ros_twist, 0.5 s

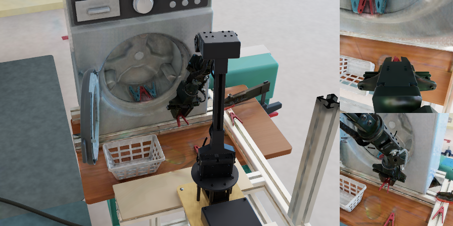R 293 -11 109, 27 24 -93, 17 -96 -20, 18. Camera -645 296 915, 74 -22 -63, -29 -96 0

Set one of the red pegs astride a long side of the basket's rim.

twist: {linear: {x: -0.010, y: 0.088, z: 0.016}, angular: {x: 0.25, y: -0.40, z: 0.53}}
gripper: {position: 0.011}
